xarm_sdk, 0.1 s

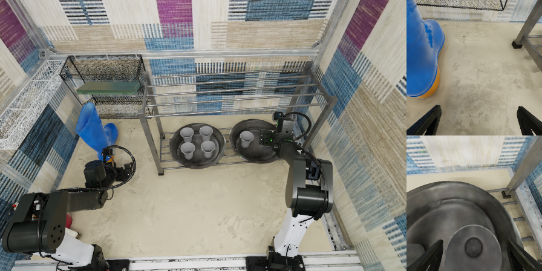R 508 -380 111, 76 -7 -64, -9 -100 0, 81. L 393 300 75, 87 -10 -48, -7 -99 8, 93. Camera -111 -64 885, 63 0 -78, -2 -100 -1
right.set_servo_cartesian([507.5, -380.0, 110.8, 179.8, -50.1, -4.7])
right.set_gripper_position(742)
left.set_servo_cartesian([393.1, 299.8, 74.7, 171.0, -61.1, 3.6])
left.set_gripper_position(850)

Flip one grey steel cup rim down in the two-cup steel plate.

right.set_servo_cartesian([507.6, -380.2, 110.8, 180.0, -50.0, -5.0])
right.set_gripper_position(683)
